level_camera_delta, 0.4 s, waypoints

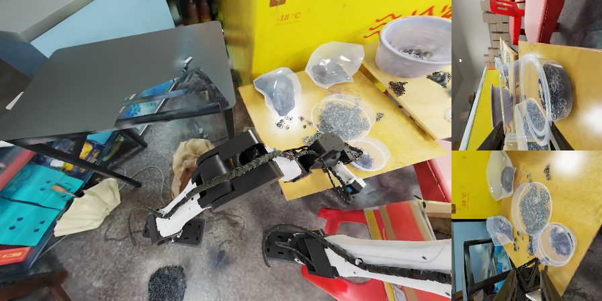R 495 334 134, -13 57 81, 35 79 -50, 26. L 364 482 200, 95 27 17, -26 96 -8, 43. Camera 548, -10 89 45, 99 11 0

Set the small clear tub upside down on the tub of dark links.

R500500500500500500499 L503501500500501501498
